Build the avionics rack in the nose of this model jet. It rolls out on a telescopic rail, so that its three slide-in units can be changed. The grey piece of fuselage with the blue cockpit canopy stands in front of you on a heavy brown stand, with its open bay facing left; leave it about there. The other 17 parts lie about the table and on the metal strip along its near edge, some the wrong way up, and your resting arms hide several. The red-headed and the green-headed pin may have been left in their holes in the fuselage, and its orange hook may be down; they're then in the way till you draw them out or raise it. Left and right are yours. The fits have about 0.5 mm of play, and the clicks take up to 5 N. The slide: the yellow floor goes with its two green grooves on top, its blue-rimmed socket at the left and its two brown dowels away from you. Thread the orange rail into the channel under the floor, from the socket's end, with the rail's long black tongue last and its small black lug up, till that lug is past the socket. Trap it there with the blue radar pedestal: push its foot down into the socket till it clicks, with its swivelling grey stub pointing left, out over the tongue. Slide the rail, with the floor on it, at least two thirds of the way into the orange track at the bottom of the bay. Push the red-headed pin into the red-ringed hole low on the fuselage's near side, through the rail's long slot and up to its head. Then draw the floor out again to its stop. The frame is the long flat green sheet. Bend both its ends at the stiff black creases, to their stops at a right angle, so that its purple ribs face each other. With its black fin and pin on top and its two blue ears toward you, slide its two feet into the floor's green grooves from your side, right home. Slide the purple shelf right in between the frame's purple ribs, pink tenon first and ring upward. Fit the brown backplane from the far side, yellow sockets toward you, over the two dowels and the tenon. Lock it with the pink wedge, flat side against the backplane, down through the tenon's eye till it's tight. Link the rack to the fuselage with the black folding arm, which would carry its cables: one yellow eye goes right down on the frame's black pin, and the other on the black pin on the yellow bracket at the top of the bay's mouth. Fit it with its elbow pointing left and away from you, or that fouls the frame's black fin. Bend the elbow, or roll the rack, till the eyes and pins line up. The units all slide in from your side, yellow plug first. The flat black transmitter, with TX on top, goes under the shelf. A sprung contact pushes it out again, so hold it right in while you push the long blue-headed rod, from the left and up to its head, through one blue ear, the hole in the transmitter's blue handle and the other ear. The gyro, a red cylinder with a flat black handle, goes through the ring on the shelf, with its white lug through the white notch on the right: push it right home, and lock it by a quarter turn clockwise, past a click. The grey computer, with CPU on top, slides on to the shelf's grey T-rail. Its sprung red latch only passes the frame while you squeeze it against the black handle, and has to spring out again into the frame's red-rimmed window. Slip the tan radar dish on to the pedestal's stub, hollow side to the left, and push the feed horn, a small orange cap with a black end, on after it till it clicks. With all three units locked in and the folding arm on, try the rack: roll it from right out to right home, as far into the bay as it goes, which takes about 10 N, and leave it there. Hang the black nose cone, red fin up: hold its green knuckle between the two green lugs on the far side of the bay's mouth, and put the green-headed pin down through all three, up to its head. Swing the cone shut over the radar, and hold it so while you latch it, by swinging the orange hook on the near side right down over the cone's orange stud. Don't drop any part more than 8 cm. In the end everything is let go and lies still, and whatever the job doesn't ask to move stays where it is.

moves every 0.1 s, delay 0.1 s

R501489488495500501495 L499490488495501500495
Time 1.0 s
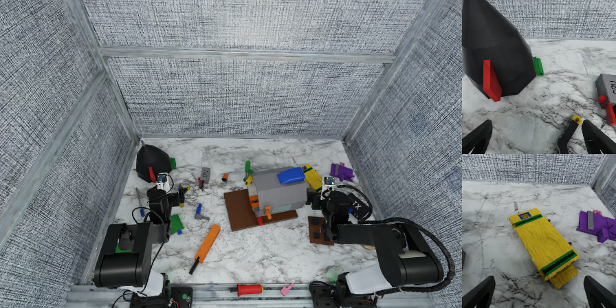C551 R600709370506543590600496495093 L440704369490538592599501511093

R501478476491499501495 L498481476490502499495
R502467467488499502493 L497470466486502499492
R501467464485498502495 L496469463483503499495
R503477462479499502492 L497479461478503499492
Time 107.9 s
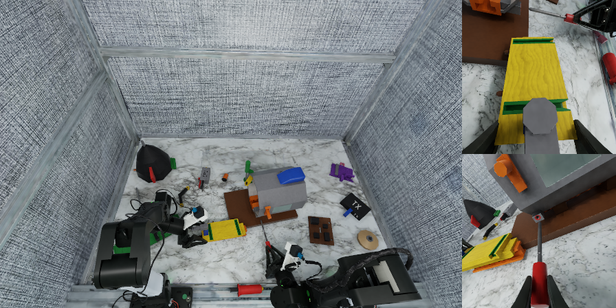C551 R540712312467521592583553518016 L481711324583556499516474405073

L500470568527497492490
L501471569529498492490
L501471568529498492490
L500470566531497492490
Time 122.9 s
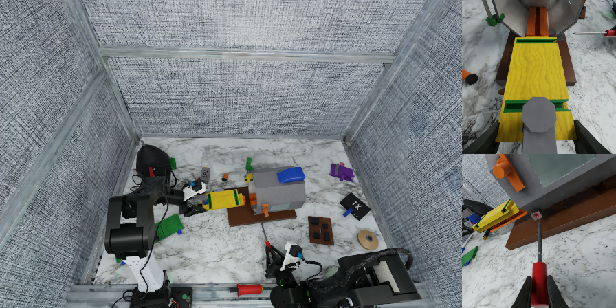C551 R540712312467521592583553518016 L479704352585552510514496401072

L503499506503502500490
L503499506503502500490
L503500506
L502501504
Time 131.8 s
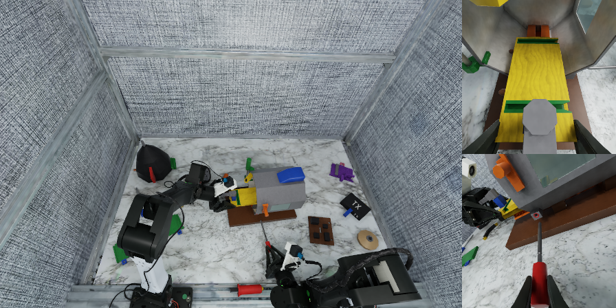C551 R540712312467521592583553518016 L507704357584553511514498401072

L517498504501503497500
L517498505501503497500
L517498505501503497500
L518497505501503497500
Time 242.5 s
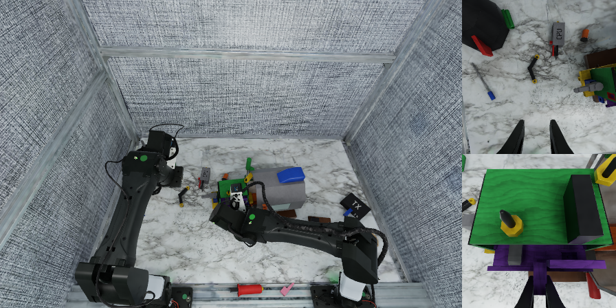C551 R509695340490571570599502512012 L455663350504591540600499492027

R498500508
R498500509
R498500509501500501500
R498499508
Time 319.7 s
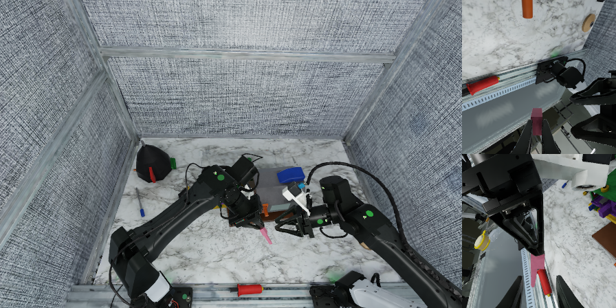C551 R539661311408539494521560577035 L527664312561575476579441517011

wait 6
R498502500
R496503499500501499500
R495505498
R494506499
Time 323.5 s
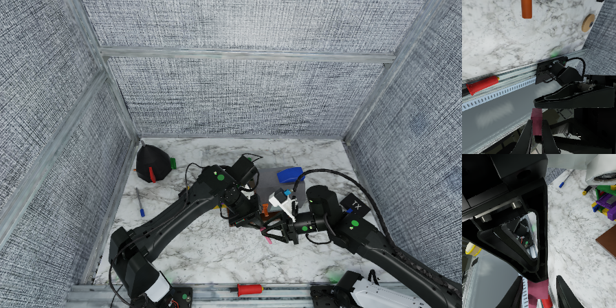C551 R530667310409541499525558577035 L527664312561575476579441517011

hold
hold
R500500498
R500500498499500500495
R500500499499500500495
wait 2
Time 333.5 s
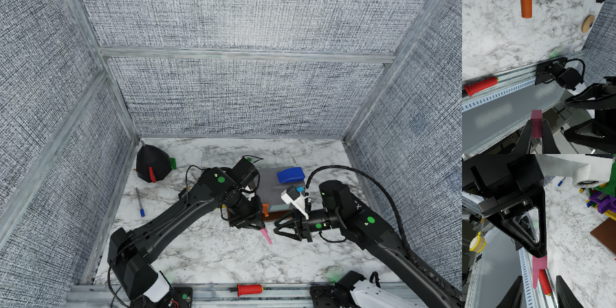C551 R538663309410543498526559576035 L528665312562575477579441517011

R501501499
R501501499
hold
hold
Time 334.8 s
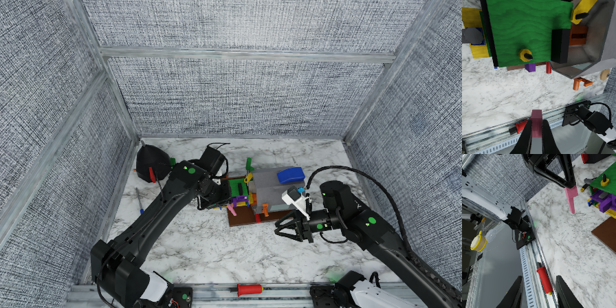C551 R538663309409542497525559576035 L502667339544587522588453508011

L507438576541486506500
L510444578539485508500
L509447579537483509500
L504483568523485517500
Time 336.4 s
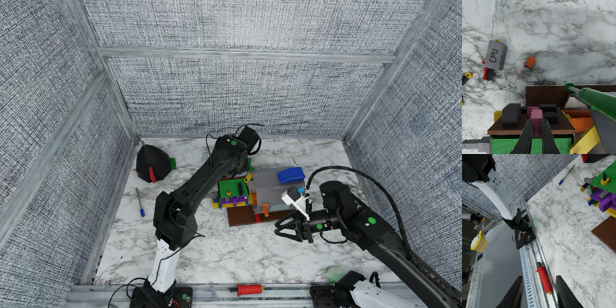C551 R538663309410543497526560576035 L506677373498591541599497513011

L496496500
L497496500
L499496500
L500496501
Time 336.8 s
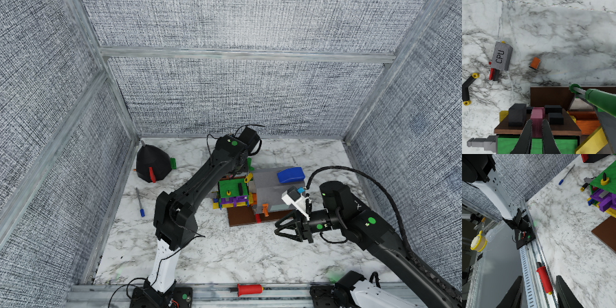C551 R538663309410543497526560576035 L505677373494591541599500514011

L501497501
L501497500
hold
hold
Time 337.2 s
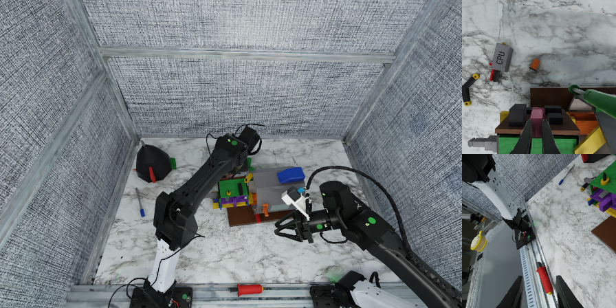C551 R538663309410543497526560576035 L505676373494591542599500514011

hold
L501500497
L501500494
L502500491
L500501491
L499502493
L499505496500498499500
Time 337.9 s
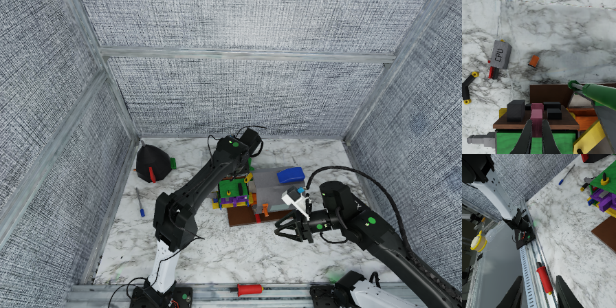C551 R538663309410543497526560576035 L506677371494591541599501512011

L499507498
L500506499501497499500
L500504499
L500500500502498498500
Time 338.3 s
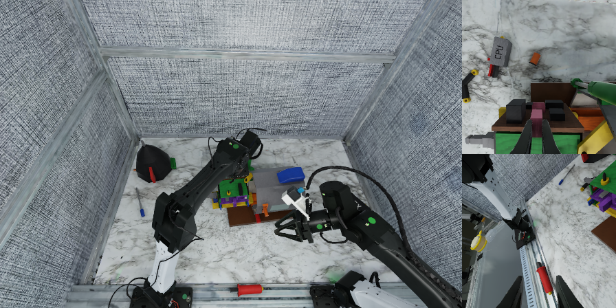C551 R538663309410543497526560576035 L506679370494591540599501513011

hold
hold
L499498499
hold
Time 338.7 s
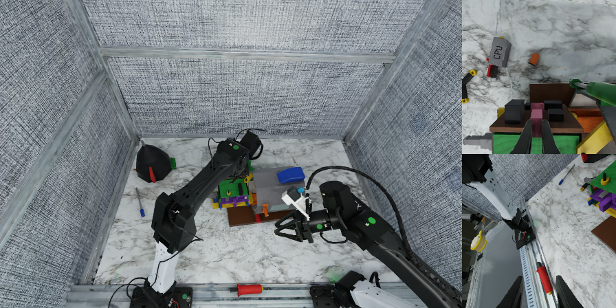C551 R538663309410543497526560576035 L506679370494591541599500513011

hold
hold
hold
hold
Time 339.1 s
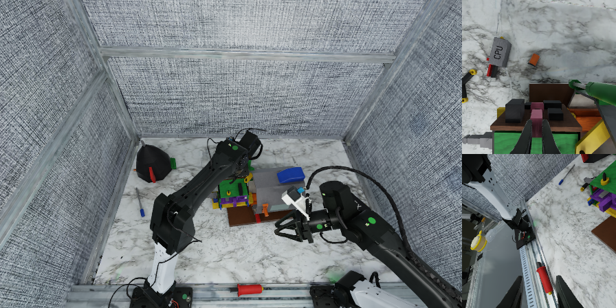C551 R538663309410543497526560576035 L506678370495591542599499515011

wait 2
L499503500
L499505500499500501500
L499505500
L500504501
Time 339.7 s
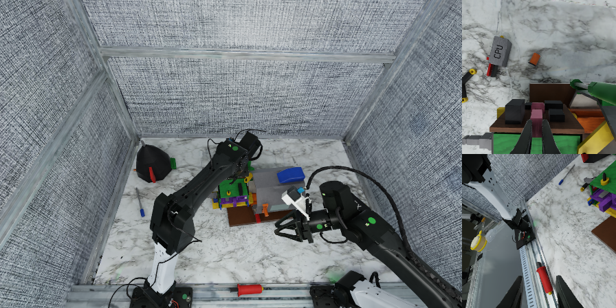C551 R538663309410543497526560576035 L506679370494591542599499515011

L500505501
L500505501
L500505500
L500505500
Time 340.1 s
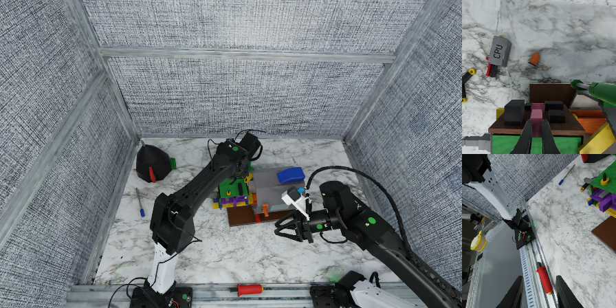C551 R538663309410543497526560576035 L506680370494591542599500515011

L500505500
L500503500
L500504500
L500505500
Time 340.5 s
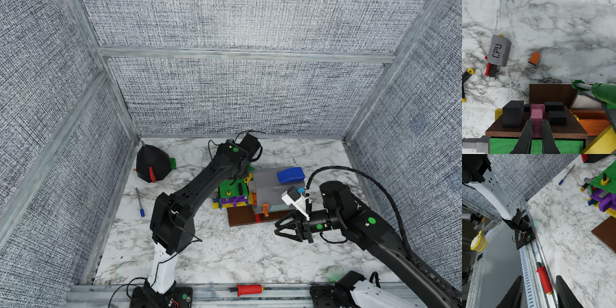C551 R538663309410543497526560576035 L506681370494591541599500515011

L500504500
L500502500
hold
hold
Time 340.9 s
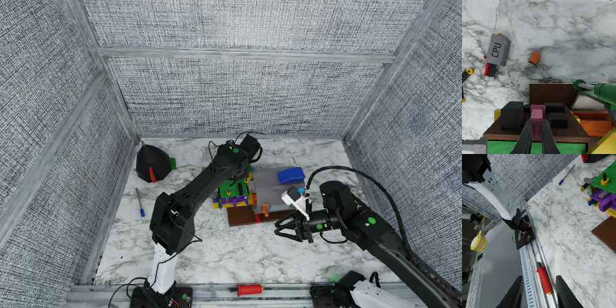C551 R538663309410543497526560576035 L506682370494591541599500515011

hold
L500500501500500500518
L500500501500500500518
L500500500500500500512
hold
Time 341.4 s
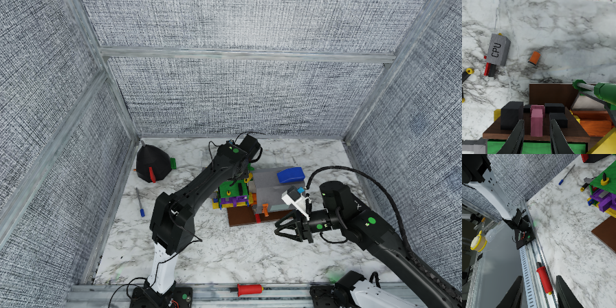C551 R538663309410543497526560576035 L506682370494591541599500515027

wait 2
L500489495
L501477490
L501478490
L501481493
L499492494
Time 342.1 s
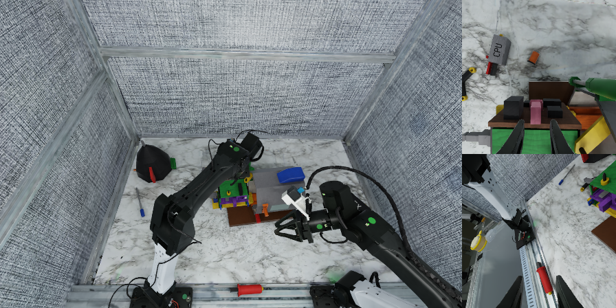C551 R538663309410543497526560576035 L506678369494591542599499514028

L498497497
L499497498
L500496499
L500497500
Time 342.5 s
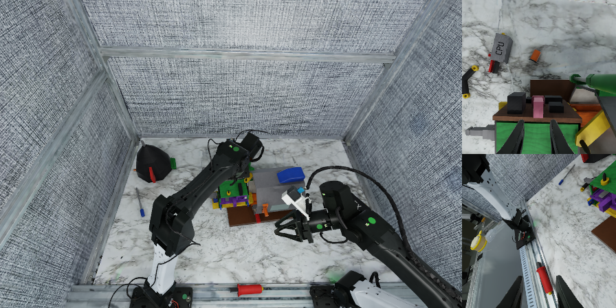C551 R538663309410543497526560576035 L506677367494591541599500515028

L501498500
hold
hold
hold
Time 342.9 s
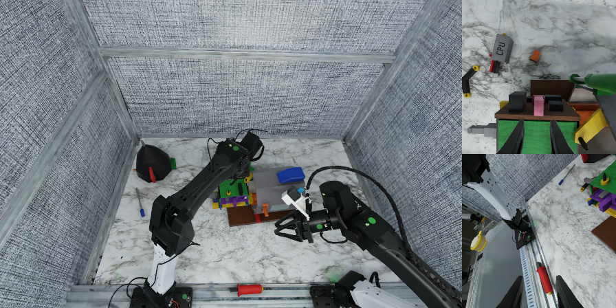C551 R538663309410543497526560576035 L506676367494591541599500515028

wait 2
L498492495504505500494
L496484490509511501494
L497490494509511500488
L500494503508509499488
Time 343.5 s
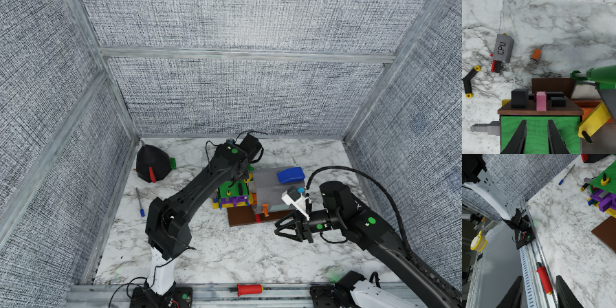C551 R538663309410543497526560576035 L505675365495590544599500511021

L504504513505506499490
L504514514502505500493
L504517512500504501494
L503518511499504501496
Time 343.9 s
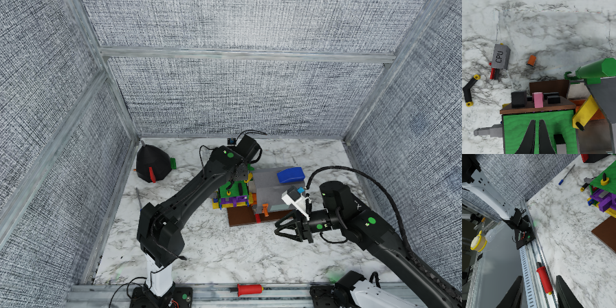C551 R538663309410543497526560576035 L506673365499587550600498505003

L502519511499503500500
L502523511498503500500
L502523510497503501500
L503520508497503500504
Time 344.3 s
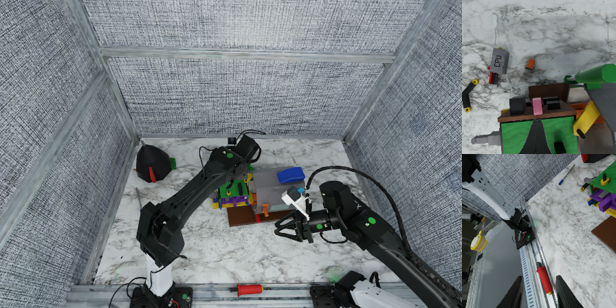C551 R538663309410543497526560576035 L506674367500586551600498503000

L503518506497503500500
L503516504497502500500
L502516503497502500500
L502516503497502500500
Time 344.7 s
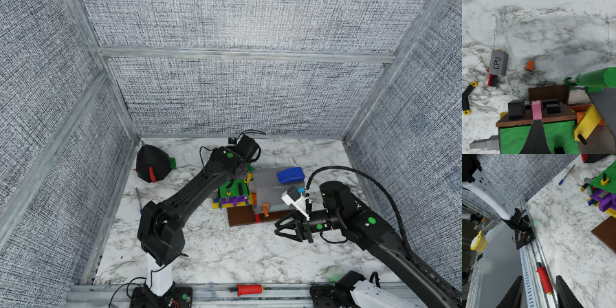C551 R538663309410543497526560576035 L506675368500586551600498502000

L501515503497502500500
L501511502
L501504501
hold
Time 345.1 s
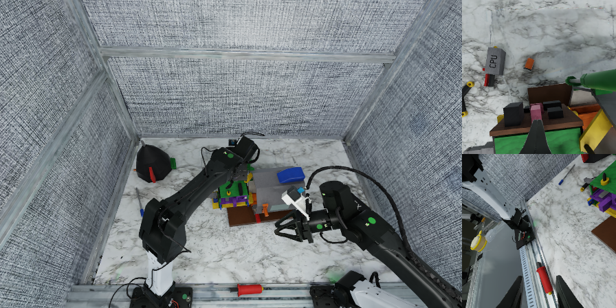C551 R538663309410543497526560576035 L506679369501587549600499501000

hold
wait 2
L500502500
L499505500
L499508500
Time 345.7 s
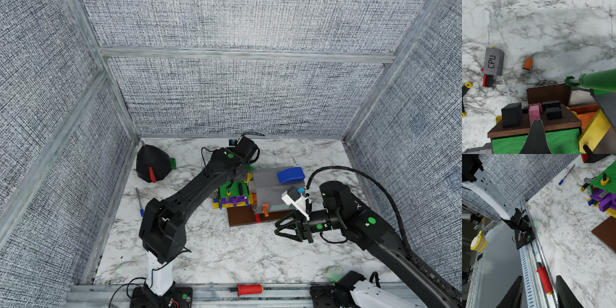C551 R538663309410543497526560576035 L506680369501587549600498500000

L499508500
L499506502
L500503502
L499503501501499500500
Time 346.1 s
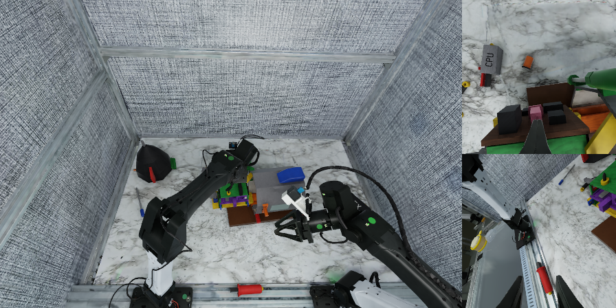C551 R538663309410543497526560576035 L506683369501588548600499500000

L498505499
L497507498499499501500
L496509496498499502500
L495510493496499503500
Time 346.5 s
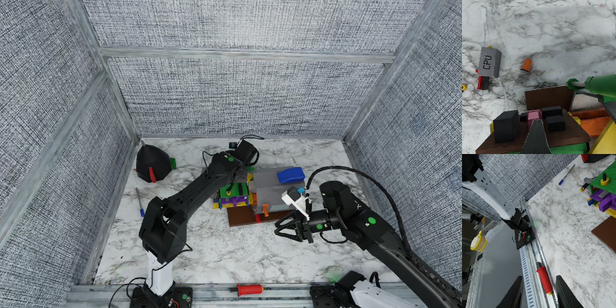C551 R538663309410543497526560576035 L507684370502587550600498501000

L494513491495499503500
L494515490494500504500
L493518489493500505500
L492520486492500505500
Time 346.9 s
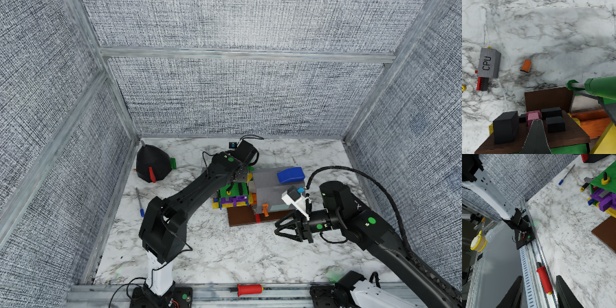C551 R538663309410543497526560576035 L507684371502586550600497501000

L492522485491500506500
L491525484490500506500
L491525483489500506500
L490527482488500507500
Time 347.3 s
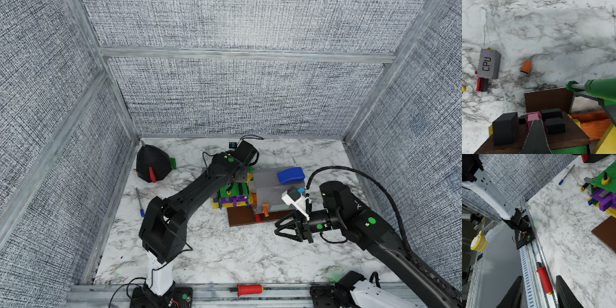C551 R538663309410543497526560576035 L507684371502586551600497501000

L490530480487500507500
L489532479487500508500
L488535478486500508500
L488534478486500508500
L489536476484501508500
L488539475483501509500
L488538475483501509500
L488538475483501509500
L488538475483501509500
L488538475483501509500
L488538475483501509500
L488538475483501509500
L488538475483501509500
L488538475483501509500
L488538475483501509500
L488538475483501509500
L490531478486500508500
L491524481488500506500
L493517484490500505500
L494510487493500504500
L496503490495500503500
L497496493497500501500
L496484492497500502500
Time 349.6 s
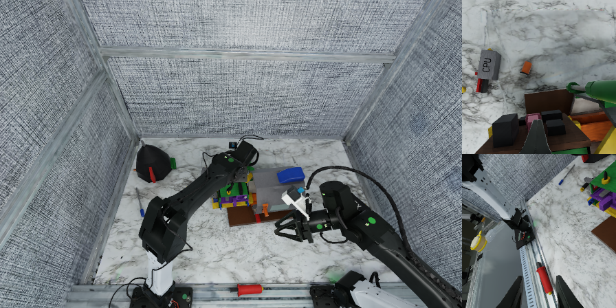C551 R538663309410543497526560576035 L507684371502586551600498501000

L497471493497500501500
L498473495
L498483496
L497498494497500502500
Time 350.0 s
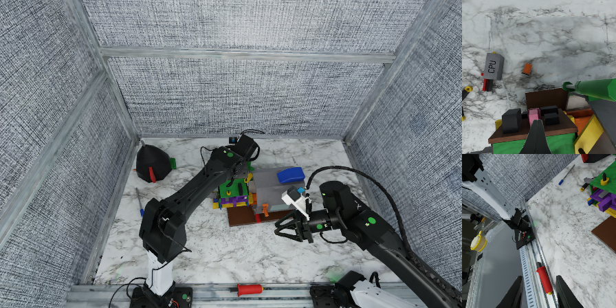C551 R538663309410543497526560576035 L507676371502586551600497501000

L497502494497500502500
L498500497
L499500498
hold
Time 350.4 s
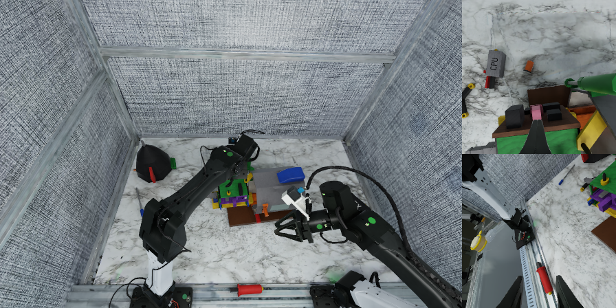C551 R538663309410543497526560576035 L506677370501587549600498501000

hold
L501498500
L501497500
L501498500
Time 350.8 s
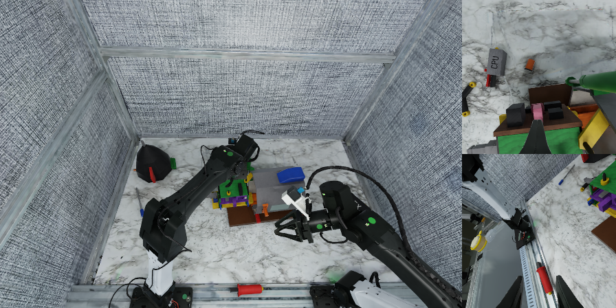C551 R538663309410543497526560576035 L506677370500587549600499501000

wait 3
L503487500501502492500
L506476500501504483500
L505482500500504482500
L502487500501504484500
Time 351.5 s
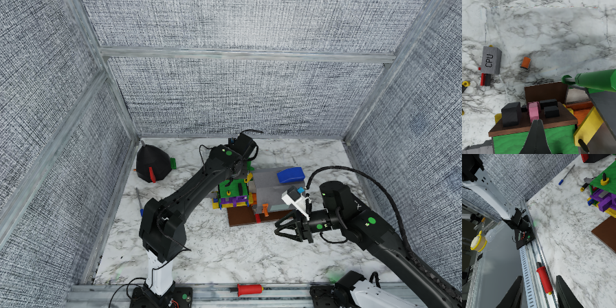C551 R538663309410543497526560576035 L507677370507588546600492500000

L502496498501504487500
L502503497500505490500
L502504499500504492500
L501501500501503493500
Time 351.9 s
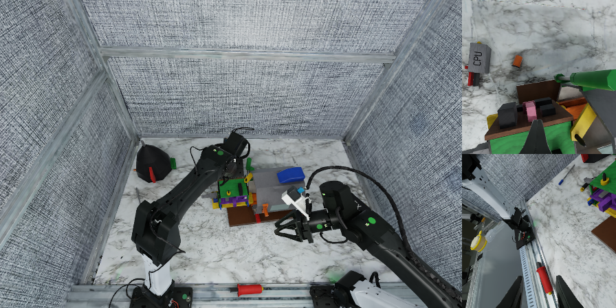C551 R538663309410543497526560576035 L506678369517588544598482499000

L501498500502503493500
L500498500502503493500
L499496500502503494500
L499493500503502495500
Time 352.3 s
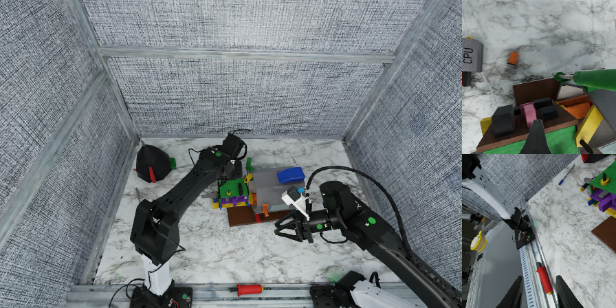C551 R538663309410543497526560576035 L506681370522588541597477497000

L500491500504502496500
L500491499504501497500
L499490499504501497500
L498491499503501498500
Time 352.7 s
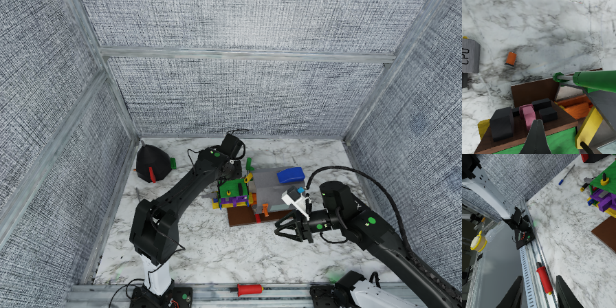C551 R538663309410543497526560576035 L506681370524588541597475497000

L498491499503501498500
L499494501
hold
L500502500
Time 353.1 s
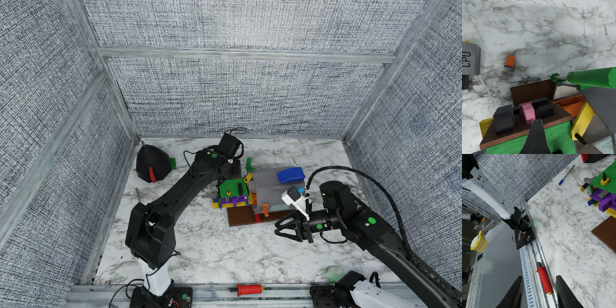C551 R538663309410543497526560576035 L506678370526586544596473495000

L500503500
L500502500
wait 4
L500505500
L499509500
L499513500
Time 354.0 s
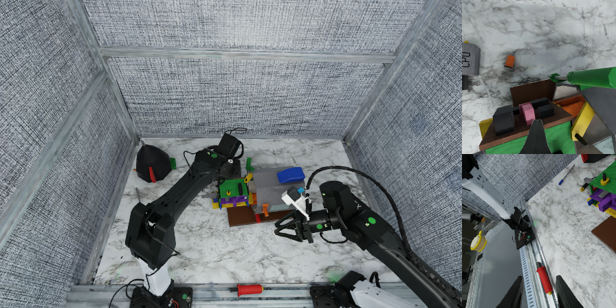C551 R538663309410543497526560576035 L506679369526586544596473495000

L499513500
L499511500500500500500
L500509500
L499508499499500501500
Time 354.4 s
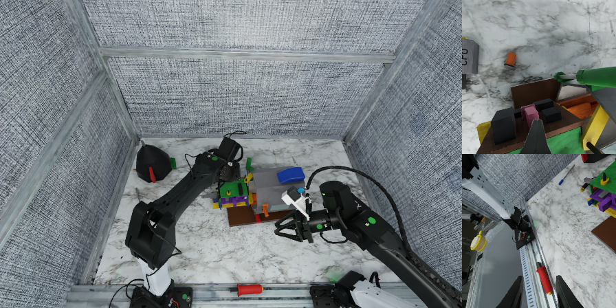C551 R538663309410543497526560576035 L506683370526586544596474495000

L498509496
L497510493496500502500
L497512492495500503500
L496515490494500503500
